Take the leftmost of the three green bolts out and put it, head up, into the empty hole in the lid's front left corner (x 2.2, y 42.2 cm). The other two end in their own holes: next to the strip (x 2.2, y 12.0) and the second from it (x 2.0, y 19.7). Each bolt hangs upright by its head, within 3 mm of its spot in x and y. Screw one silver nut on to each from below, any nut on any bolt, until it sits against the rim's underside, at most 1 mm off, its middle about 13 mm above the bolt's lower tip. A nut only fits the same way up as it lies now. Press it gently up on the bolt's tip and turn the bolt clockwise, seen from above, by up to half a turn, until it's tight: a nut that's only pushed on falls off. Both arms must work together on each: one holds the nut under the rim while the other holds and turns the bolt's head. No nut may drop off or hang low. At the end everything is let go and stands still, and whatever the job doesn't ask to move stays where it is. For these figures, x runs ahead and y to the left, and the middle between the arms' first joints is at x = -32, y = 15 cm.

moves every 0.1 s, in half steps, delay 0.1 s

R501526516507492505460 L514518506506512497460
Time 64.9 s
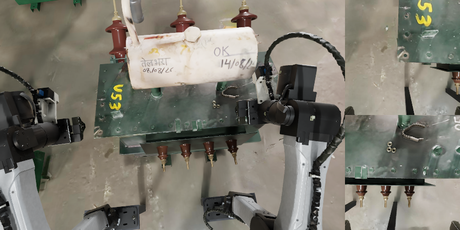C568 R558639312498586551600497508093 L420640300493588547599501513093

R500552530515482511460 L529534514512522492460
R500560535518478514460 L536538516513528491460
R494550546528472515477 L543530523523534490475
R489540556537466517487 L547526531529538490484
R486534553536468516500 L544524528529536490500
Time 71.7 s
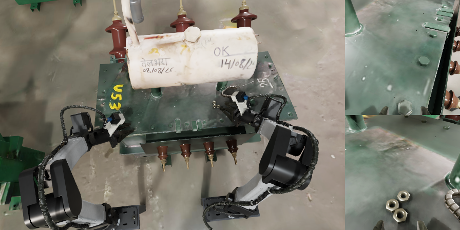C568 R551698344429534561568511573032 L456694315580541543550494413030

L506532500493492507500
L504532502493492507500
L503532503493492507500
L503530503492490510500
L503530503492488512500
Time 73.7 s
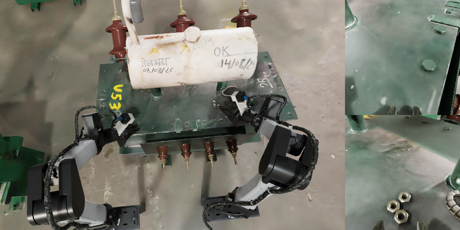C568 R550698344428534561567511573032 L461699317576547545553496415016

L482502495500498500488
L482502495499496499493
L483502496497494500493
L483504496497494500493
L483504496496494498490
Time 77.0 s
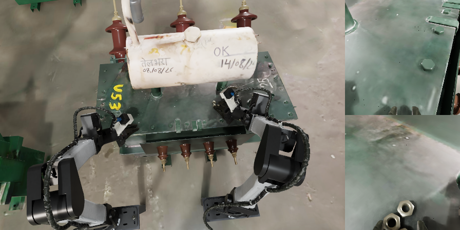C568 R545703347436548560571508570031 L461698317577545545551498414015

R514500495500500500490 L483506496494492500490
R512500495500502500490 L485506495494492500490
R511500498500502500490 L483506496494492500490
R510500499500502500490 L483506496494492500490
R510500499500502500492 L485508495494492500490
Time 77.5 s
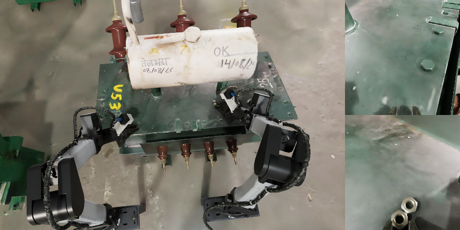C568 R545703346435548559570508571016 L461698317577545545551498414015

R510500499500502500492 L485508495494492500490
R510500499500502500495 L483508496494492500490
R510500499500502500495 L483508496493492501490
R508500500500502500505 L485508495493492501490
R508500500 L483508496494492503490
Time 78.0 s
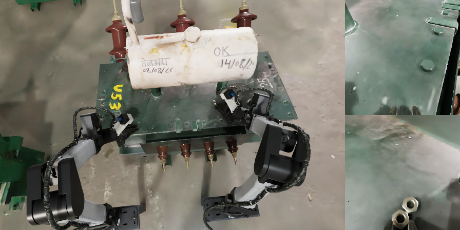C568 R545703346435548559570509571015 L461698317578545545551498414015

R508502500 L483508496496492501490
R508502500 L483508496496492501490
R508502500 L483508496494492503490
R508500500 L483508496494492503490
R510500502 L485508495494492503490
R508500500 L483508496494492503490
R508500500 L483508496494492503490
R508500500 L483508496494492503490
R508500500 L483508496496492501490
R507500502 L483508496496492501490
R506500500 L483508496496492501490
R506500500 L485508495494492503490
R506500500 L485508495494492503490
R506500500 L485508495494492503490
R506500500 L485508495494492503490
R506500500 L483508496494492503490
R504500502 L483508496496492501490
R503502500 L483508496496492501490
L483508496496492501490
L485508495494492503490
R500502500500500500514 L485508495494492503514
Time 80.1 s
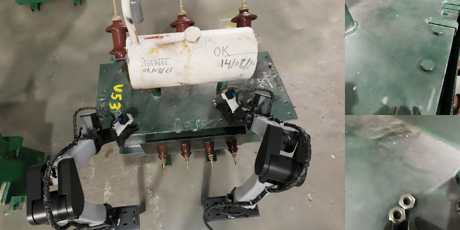C568 R546703346435548559571509570015 L461698317578545545551498414016

R500500500500500500506 L485508495494492503508
L485508495494492503506
R500502500500502500495 L496506496
L502504496
L502504496
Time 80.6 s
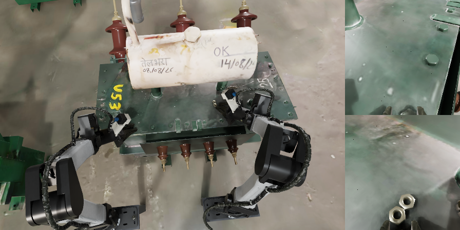C568 R546703346435548559571509570021 L459699317576545546553496416024

L502504496
R504500496501500501500 L502504496
R509500492 L502504496
R512500486501498504500 L502504496
R511500482501496504500 L503504497
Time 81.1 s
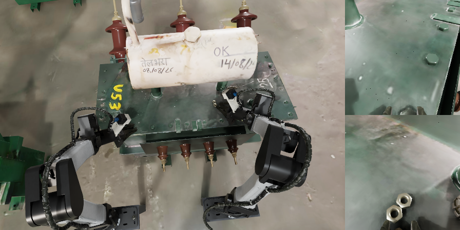C568 R548703346436547560571508570021 L458699317576546546554496416024

R504502483498496504500 L503504497
R496504484497496503500
R494504487
R493504490
R493504490
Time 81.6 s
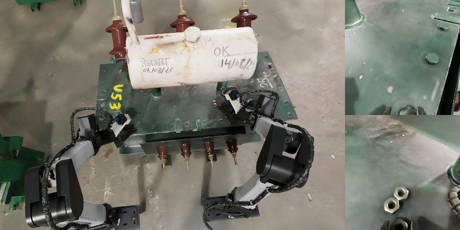C568 R549703346435546560571508570021 L458699317575546547554497416024

R493504490
R493502490
R493504490
R493504490
R495502491
R495504491
R495502491
R495502491
R495502491
R495502491
R495502491
R495502491
R496502493
R496502496
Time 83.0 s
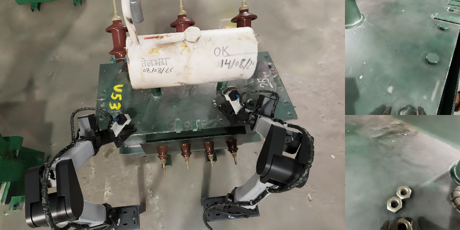C568 R549703345434546560570509571021 L458699317575546547554497416024

R496502496
R499502496
R497502497
R497502494
R497502497
R497502497
R499502496
R496504498499500499495 L501500499500502497491
R496506501499500499495 L503498497500504497491
R496506501499502499491 L504498496499504496486
R499506501499502499492 L501498499500502497488
R499506501499502499493 L501498499500502497489
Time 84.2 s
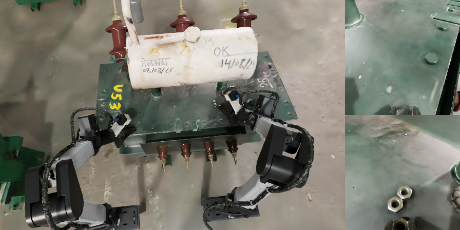C568 R549703345434546559570509571015 L459699317575546547554496416015

R499506501499502499495 L501498499500502497493
R499504501499502499495 L501498499500502497493
R499506501499502499505 L501498499500502497493
R500506500
R500504500
R499504501
R500506500
R499506501
R499504501
R499506501
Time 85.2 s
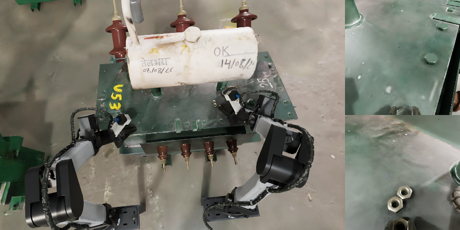C568 R549703345434546559570509571014 L459699317576546546554496416015

R500506500
R500506500
R499506501
R500504500
R500506500
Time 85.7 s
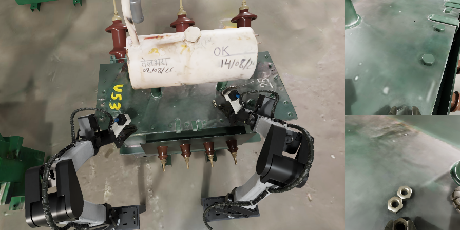C568 R549703345434546559570509571014 L459698316577545546553495416015

R500506500
R499506501
R499504501 L498500504
R500504500 L498500504
R500506500
R500506500 L497500503
R500506500 L497500503
R499504501 L496490504504500496490
R499504501 L494480503506502489490
R500504500 L494466503509502481490
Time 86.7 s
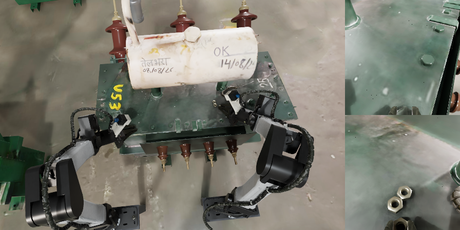C568 R549703345434546559570509571014 L459698316577544545553494415015

R500506500 L491452502514504474490
R499506501 L491438502517504468490
R500506500 L494428503519506464490
R500506500 L469426496517496471490
R500506500 L445432488516486482490
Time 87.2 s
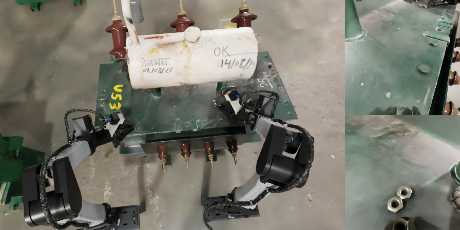C568 R549703345434546560570509571014 L457693316583532546552489415015

R500506500 L427436482516476491490
R500506500 L409446477514468498490
R500504500 L416454473516472499490
R500504500 L423464472513474499490
R500504500 L424474470514474501490
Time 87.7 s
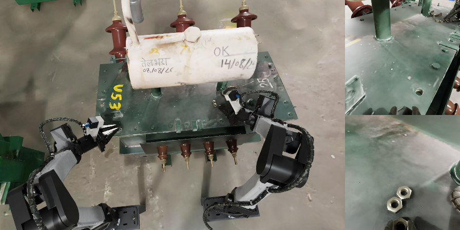C568 R549703345434546560570509570014 L441686314574526562567488426015

R500504500 L424476470515474502490
R500504500 L428476471517478504490
R500504500 L451476479515486505490
R500504500 L464478484517490506490
R499504499 L469482487517492506490
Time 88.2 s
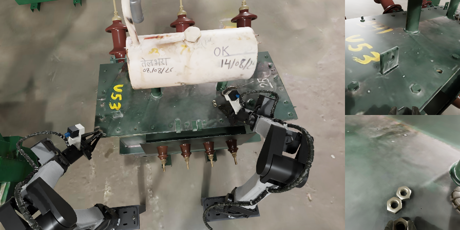C568 R549703345435546560571509570014 L426687309561525575579487441015

R499504499 L467484487517490506490
R500504497 L466486490515490508490
R500504497 L475486493515494508490
R500504497 L480486496515496508490
R500504497 L482486498515496508490
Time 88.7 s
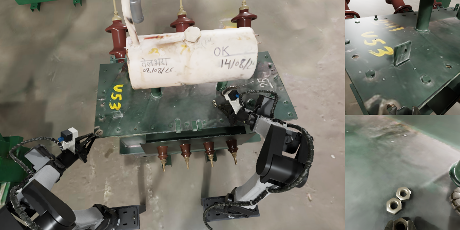C568 R549703345435546560571508570014 L420688307554525580584488447015

R500504497 L482488498514496506490
R500504497 L482488498514496506490
R500504497 L482488498513496505490
R500504497 L489488497513498505490
R500504497 L493486498511500503490
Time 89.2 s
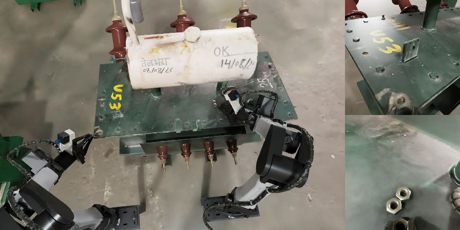C568 R549703345435546560571508570014 L416688307551525583586490450015

R500504497 L499484499511502503490
R500504497 L499484501511502503490
R500504497 L500482500511502503490
R500504497 L497482500511502503490
R500504497 L499482501513502505490
R500504497 L499482501511502503490
R500504497 L497482500513502505490
R500504497 L497484500511502503490
L500484500511502503490
L499482501510502505490
L499482501511502506490
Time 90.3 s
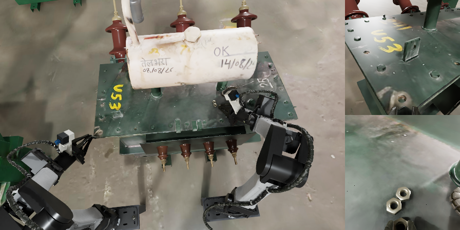C568 R549703345435546560571508570014 L416689306551524583586489450015

L499482501511502506490
L499482501511502506490
L499482501511502506490
L499482501511502506490
L499482501511502506490
L499484499510502505490
L499488499507500505490
L499490499
L500494500
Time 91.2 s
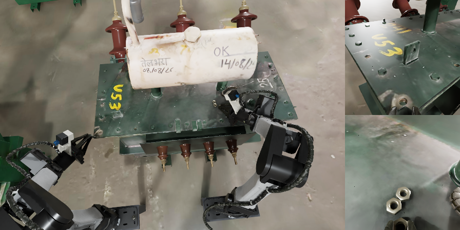C568 R549703345435546560571508570014 L416687306551522583586492449015

L500494500
L500496500
L501496499
L501496499
L507494510
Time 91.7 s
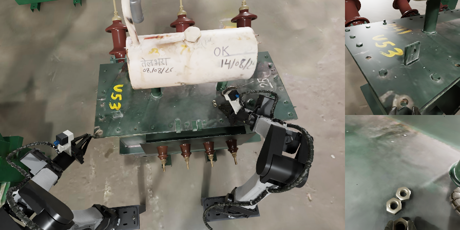C568 R549703345435546560571508570014 L415687307551522583586493449015

L510494520497502500490
L513494526
L510494526494502503490
L506500524493498504490
L502504523491496505490
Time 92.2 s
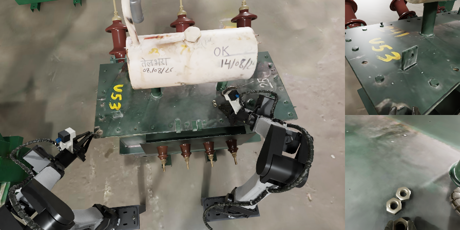C568 R549703345435546560571508570014 L418687309553521582585492448015

L503504524493496507490
L503506524491496508490
L503506524491496508490
L499506517493496507490
L495502515495496507490
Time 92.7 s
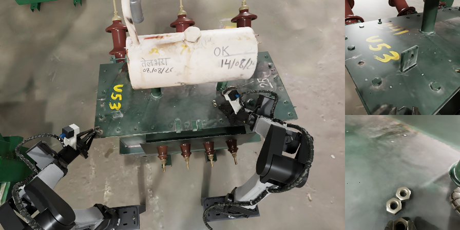C568 R549703345435546560571508570014 L420688311553525581585492447015

L492500512497494506490
L492498512497496506490
L494498511497496506490
L495500510497496506490
L495498510498496504490
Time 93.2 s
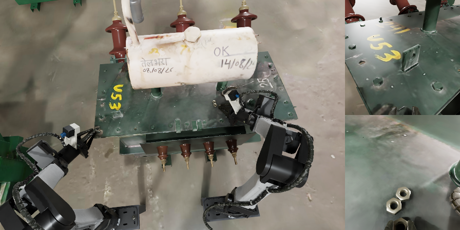C568 R549703345435546560571508570014 L419688312552526581585492448015

L495498510
L497498508
L498500507
L498500507
L498500507
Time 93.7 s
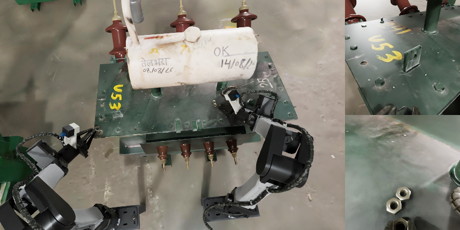C568 R549703345435546560571508570014 L419688312552525582585493448015

L498500507
L498502507
L498502507
L500500506
L498500504
L498500504
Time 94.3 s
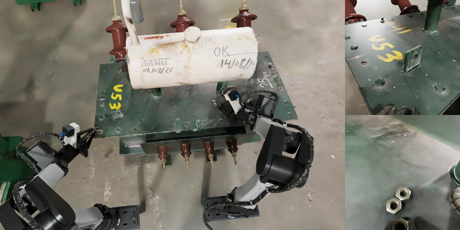C568 R549703345435546560571508570014 L419688313551526582585493449015

L498500504
L498500504
L498500504
L498500504
hold
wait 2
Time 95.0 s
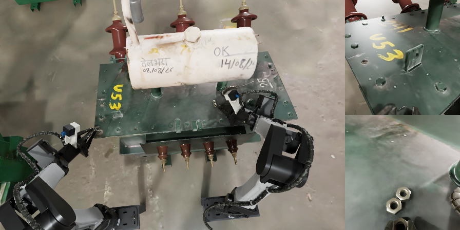C568 R549703345435546560571508570014 L419688313551527582586493449015

L500500503499500501490
L501502504497500503490
L501504504496500504490
L500506503496500504490
L500508503494498505490
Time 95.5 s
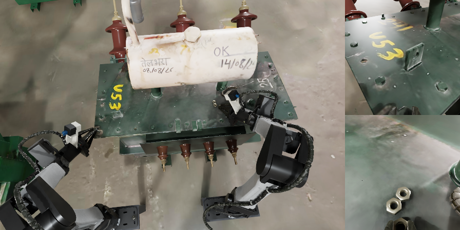C568 R549703345435546560571508570014 L419689313550529582586493450015

L498510504494498508490
L500514503492498510490
L499518501492498510490
L499520501491498511490
L500520500490498509490
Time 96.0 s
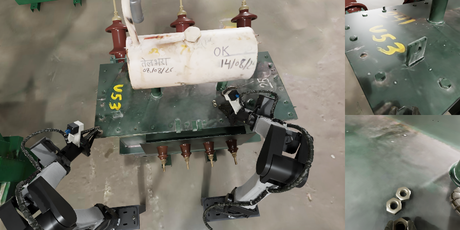C568 R549703345435546560571508570014 L420691314548534581587494451015

L500522500488498511490
L499522501488498511490
L499522501490498512490
L499522501490498512490
L499522501490498512490
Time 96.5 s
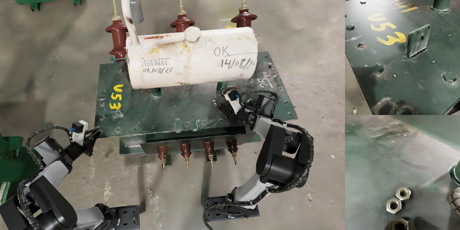C568 R549703345435546560571508570014 L421695314545542579588495453015

L499522501490498512490
L497522500488498511490
L497520500488498511490
L497516500491500508490
L497514497493500507490
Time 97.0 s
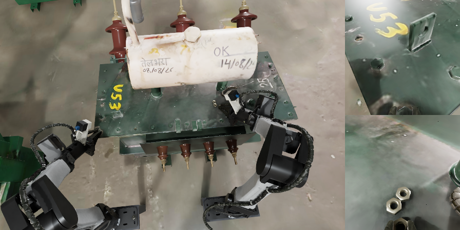C568 R549703345435546560571508570014 L421698315541548577589498454015

L496514496493500504490
L496514496494498503490
L496514496494498503490
L497514494494498503490
L496514496494498503490
L497514494494498503490
L497514494494498503490
L496514496494498503490
L497514494494498503490
L496514496494498503490
L496514496494498503490
L496514496494498503490
L496514496494498503490
L497514494494498503490
L496512496494498503490
L500500500500500500490
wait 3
R481482488499498499500 L500502500500500500517
R460462477500494500500 L500502500500500500517
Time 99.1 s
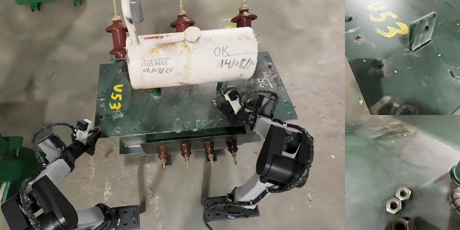C568 R549703345435546560571508570014 L421698315541549577589499454016

R442444466499492501500 L500500500500500500514
R428438465500492503500 L501492499504502496500
R426434472507492505500 L500484497509504492500
R423430481514492503500 L499476496512506489500
R446432500520496504500 L503476497512506489500
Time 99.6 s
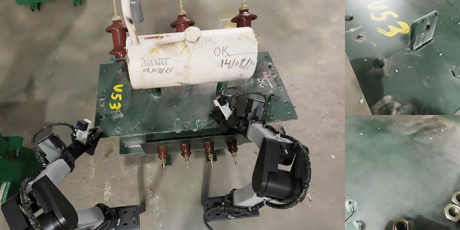C568 R536702335433553552567515572014 L421698315541549577589500454031

R446430506522496504500 L500478494508502482540
R440428509524496505500 L500480492504498475540
R423426502527494505500 L498480489501494469522
R436428504524492508500 L499482490501494472500
R440430509527494508500 L502484487499494469500
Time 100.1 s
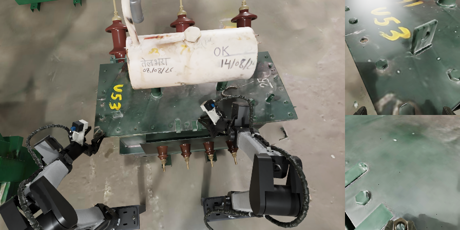C568 R523700327431555548564516575014 L419696314542544579590493456070

R436428513527496508500 L503484486497494467500
R419428503528494510500 L501484483496492463500
R434426511528494510500 L504488483497494467500
R433424512528496513500 L505488482496494466500
R405422503529486517500 L507488480496494463500
